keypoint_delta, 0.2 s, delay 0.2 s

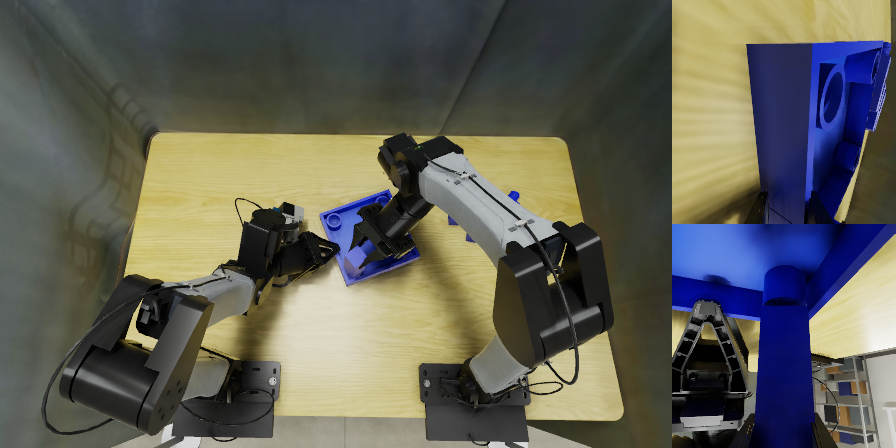R 41 672 174, -55 73 -42, 62 1 -79, 29. L -10 758 211, 75 58 32, 55 -81 20, 23. Camera 781, 0 94 33, 100 0 0

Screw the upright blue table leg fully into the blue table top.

R488488493489518542551519476 L498508495494514498497504497
